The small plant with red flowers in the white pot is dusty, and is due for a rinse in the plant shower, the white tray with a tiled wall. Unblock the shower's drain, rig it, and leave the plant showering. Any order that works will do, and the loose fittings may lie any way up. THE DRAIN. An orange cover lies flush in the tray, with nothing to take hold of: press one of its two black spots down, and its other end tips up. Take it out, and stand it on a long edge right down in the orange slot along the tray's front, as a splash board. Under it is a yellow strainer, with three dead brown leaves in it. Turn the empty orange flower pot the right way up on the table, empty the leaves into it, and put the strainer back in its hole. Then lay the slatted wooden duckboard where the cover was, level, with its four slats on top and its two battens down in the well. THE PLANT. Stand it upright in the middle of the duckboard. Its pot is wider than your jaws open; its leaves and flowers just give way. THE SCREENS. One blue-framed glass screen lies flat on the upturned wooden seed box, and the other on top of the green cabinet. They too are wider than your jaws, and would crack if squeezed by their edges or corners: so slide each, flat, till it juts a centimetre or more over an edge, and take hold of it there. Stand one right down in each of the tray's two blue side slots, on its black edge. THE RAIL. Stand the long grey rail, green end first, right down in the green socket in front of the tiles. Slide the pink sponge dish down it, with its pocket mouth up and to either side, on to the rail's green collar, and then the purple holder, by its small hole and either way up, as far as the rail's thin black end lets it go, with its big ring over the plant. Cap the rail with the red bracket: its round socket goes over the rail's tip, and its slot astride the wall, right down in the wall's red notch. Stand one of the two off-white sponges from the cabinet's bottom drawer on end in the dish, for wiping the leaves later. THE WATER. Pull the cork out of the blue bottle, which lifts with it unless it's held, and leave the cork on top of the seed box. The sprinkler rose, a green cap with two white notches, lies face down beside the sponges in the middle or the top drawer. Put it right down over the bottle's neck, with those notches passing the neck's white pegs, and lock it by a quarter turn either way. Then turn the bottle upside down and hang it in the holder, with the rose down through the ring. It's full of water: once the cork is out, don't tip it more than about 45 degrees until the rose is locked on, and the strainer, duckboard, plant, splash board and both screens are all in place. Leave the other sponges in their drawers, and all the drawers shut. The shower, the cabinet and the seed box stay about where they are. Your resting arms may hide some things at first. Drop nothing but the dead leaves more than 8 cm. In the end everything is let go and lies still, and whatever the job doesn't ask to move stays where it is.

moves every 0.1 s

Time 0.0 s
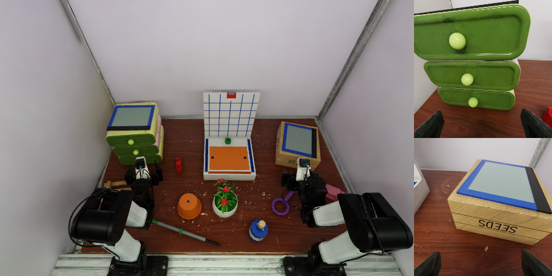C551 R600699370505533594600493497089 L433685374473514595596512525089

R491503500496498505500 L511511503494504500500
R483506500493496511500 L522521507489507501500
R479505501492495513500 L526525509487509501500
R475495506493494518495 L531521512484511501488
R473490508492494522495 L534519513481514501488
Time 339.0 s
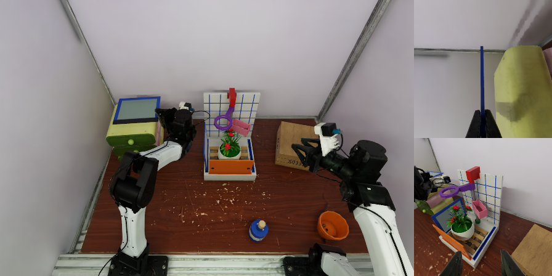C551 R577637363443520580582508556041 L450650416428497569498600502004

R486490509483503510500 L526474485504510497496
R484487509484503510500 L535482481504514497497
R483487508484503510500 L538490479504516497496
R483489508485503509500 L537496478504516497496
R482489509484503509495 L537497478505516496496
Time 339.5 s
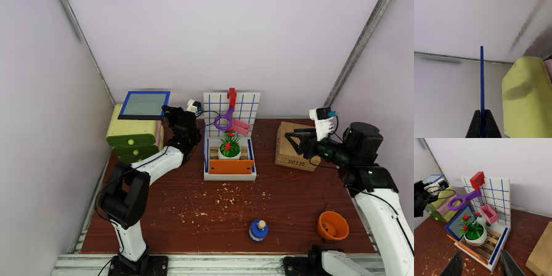C551 R570630367442525577581525553040 L462639407440495580504599509004

R481489509484503510495 L538495477507517494496
R483490508485503509500 L535495478508515494496
R482491507485503509500 L535494477509516493497
R481491508485503509500 L536495476509517493497
R482492507486503509500 L532498478507515494496
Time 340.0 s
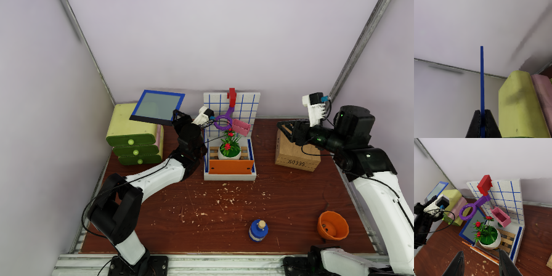C551 R562625371439529574578541548037 L475635396456491590513598516004

R482493508486503509494 L534497477508516493496
R482493508485503509494 L536496476508517493496
R483494507487502508500 L532499480507516494496
R482495507486502509500 L534497479507517493496
R481497506485502509500 L536496478508518492496
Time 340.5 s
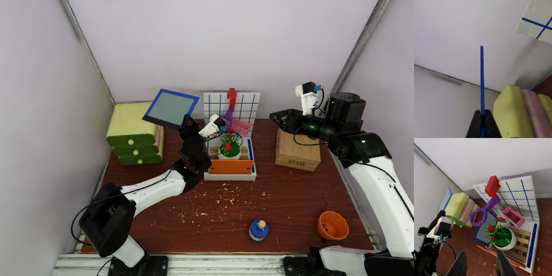C551 R555621374437532571573555540031 L487631386473486595524595520004

R483497505487502508500 L532498481507516493496
R482499506486502508500 L536498480507518493496
R482499506485502509500 L538498479508519493496
R484499506487501508500 L533499482506516494496
R482502507486501508500 L537498481507518493496
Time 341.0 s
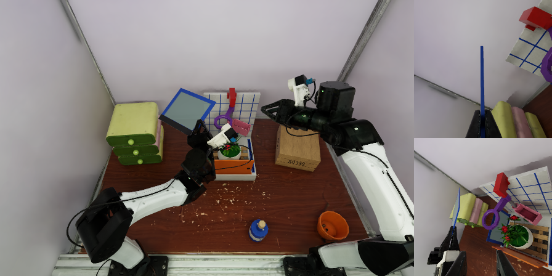C551 R548619376435534568567567531031 L499628377491481598536591521004

R480503507485502509500 L538496480508519491496
R483503505487501507500 L532499483507517493496
R483505506488501506500 L533500484506517493496
R484506507488501506500 L532501487506516493496
R482505507489501506500 L532502487505516493496
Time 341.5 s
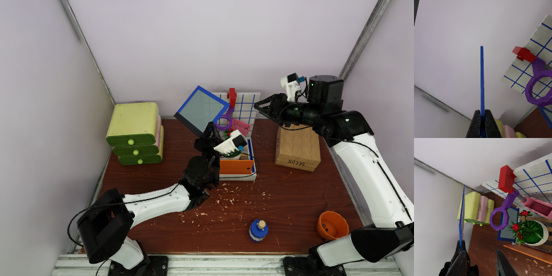C551 R543619378433536565561576522031 L508625371505474596547586521004

R484506505491500504500 L530506489504514495496
R486507505493500503500 L528512492503512498496
R488507505495500502500 L526516495502510499496
R488507506496500501500 L525520497501509501496
R488506507497500501500 L525521497500509501496
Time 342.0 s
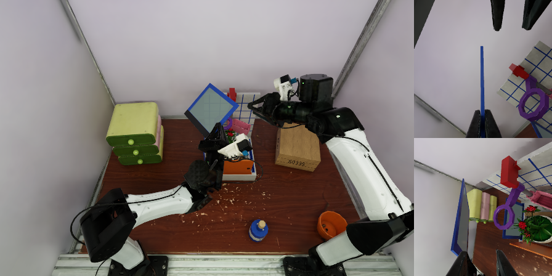C551 R538622380431538562558580516031 L514622367514468594555581519004

R488504507 L524521497500508502496
R489503507498500501500 L523520497500508501496
R489502507 L523521497500508501496
R490501507 L521520498499507502496
R492501506 L518519498499506502496
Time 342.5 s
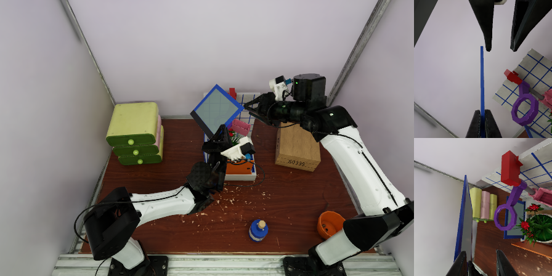C551 R535624381431540560558581513031 L517623366519467593557580517004

R494499505 L516518499499505502496
R495498504 L515519500499504502497
R495498504 L514519500499504503496
R495498504 L514519500499504503496
R496499503 L512517499499503503496
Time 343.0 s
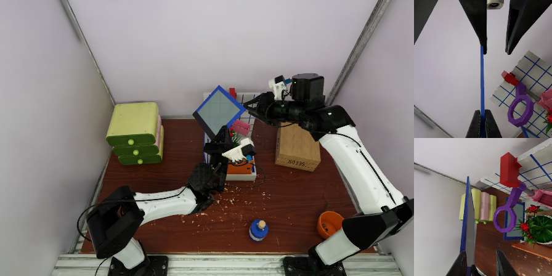C551 R535624382432540561558580512031 L519625366520467592558580516004

R496498502 L510513499499503503496
R496497499 L508508499499502503497
R498498499 L502501500
L497498501
L496498501
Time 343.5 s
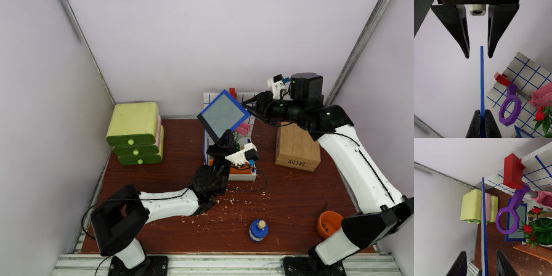C551 R534623382431539561558581514031 L522628365525469592556582513004

L497498501
L497498501
L497497501
L497497501
L497498501
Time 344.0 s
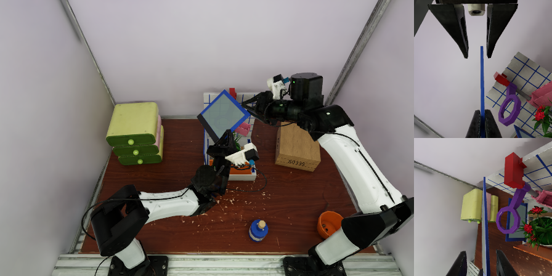C551 R534623382431538561557581514031 L522629365525469592555582513004

L497497501
L497496500
L498497500
L498496500
L499496499
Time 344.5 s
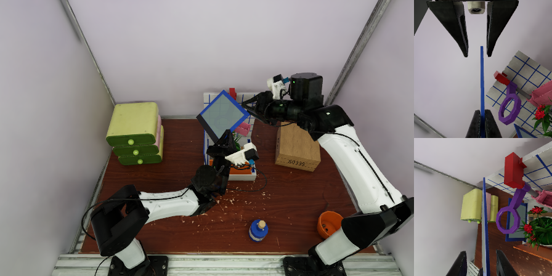C551 R534623382431539561557581514031 L522629365524469592555582513004

L499496499
L499496499
L499496500
L499496499
R495504505 L499496499
R490507510500501501500 L499497499
R492506510 L499497500
R490506510
R490506509
R490507509501501501500
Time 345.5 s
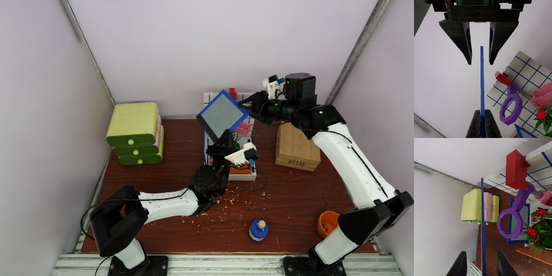C551 R530625385430538560556582514031 L521628365524469592556582513004

R491508508
R493510508
R493509507
R493508507
R492509507
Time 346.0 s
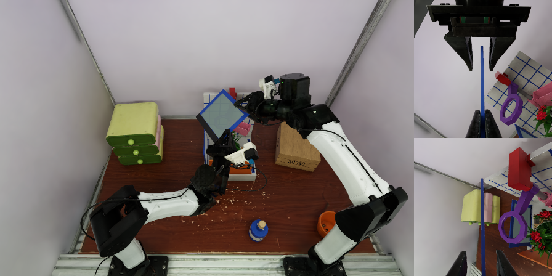C551 R528627387430538560556582513031 L521628365523469592556582514004

R492510507
R494509506500501499500
R496507505
R497506504
R498504503
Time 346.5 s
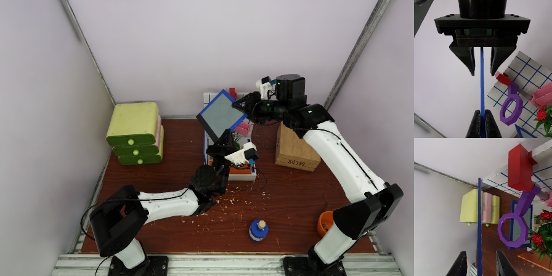C551 R527629388430539560556582513031 L521628365523469592556582514004

R498502502
R498502502
R498502502
R499502501
R500503501
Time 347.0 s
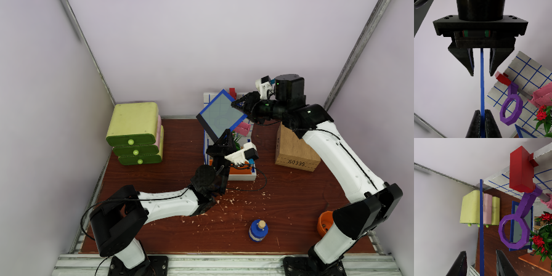C551 R526628389430538561556582513031 L521628365523469592556582514004

R500504501
R500503500
hold
R500501500499500500469
R500501500499500500469
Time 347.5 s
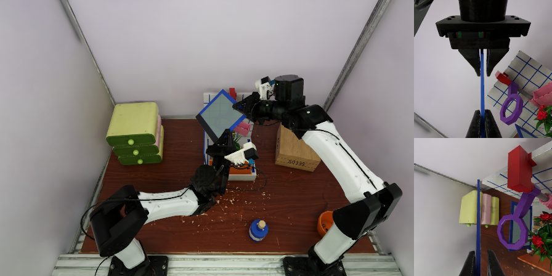C551 R526629389430538561556582513008 L521628365523469592555582514004

R500500500499500500489
R500503499 L502498498
R500503499 L502498499
R500502499 L502498499
R501502499 L502498499
R501502499 L501498499
R500502499 L502498499
R500502499 L502498499
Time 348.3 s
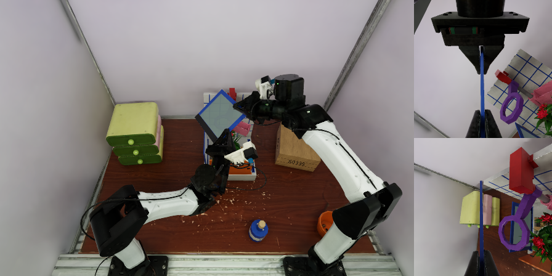C551 R526628389430538561556582514004 L521628366522470593555582514004

R501503499 L502498499
R500503499 L501499499
R500503499 L501499499
R501503499 L501499499
R501503499 L501499499
R501503499 L501499499
R501503499 L501499499
R501503499
R501503499
R501503499
R501503499
R501503499
R501503499
R501503499
R501503499
R500503499
R500503499
R500503499
R500503499
R500503499
R500503499
R500502499
R500503499
R500503499
R500503499
R500502499
R500502499
R500502499
R500502499 L501500499500501500527
R500502499 L501500499500500500527
L498502501499499499518
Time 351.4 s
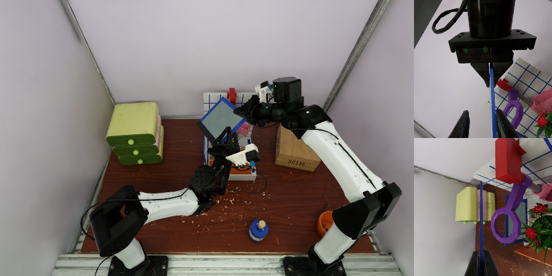C551 R527633387432544558558581506004 L524626363528466590556582514030

R498484505508499502497 L491507506496494499500
R497482506510499502497 L489508507495493498500
R497482506510499502497 L490508507495493498500
R502474495512497497497 L485511496495493498500
R507467483513494491497 L482514484496492498500
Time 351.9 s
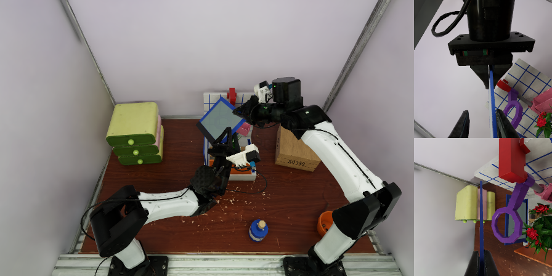C551 R526633386431545557560580510004 L523626362528465590556581514030

R510465477513494489497 L480515479496492498500
R522455480516498489497 L478516476495493499500
R531452485518502490497 L479519476494494501500
R542447488520505489497 L479524475493495503500
R541450494520507491497 L479521484493494504500
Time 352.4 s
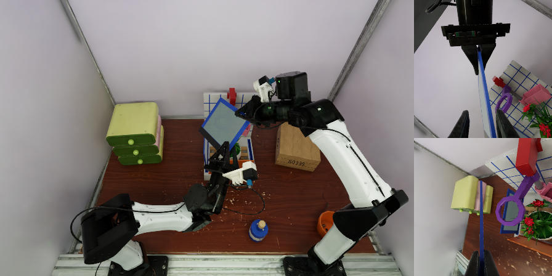C551 R528624378432548555567571522004 L521629349531465588560579510030

R549452498521511490497 L476518494489496502500
R556458500521514488497 L474517502485498500500
R561464502520516486497 L472520505482500500500
R570475506519519481497 L464513510479501496505
R579486510518523475497 L456506517478501492505
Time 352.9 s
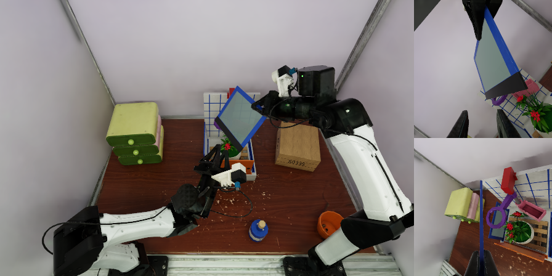C551 R544615378444547568578557524004 L512626348534473590566576498033

R561490506513518481497 L468510515480502495500
R542499502509513485497 L484525513478508500500
R533506501507510486497 L491537514475511503500
R530506502507510488497 L489539513475510504500
R527506505507510489497 L485532508476509501506
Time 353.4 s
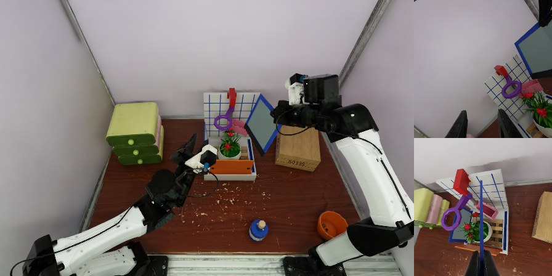C551 R560625378468560573593534513004 L498620352537481591576563483036

R524506508508509490497 L484531506475510499506
R522504510510509491497 L483534506475509500500
R518506513511508491497 L483537505474509500500
R515505515513508492497 L484539502474510499500
R513503516514508493497 L485540502475509499500
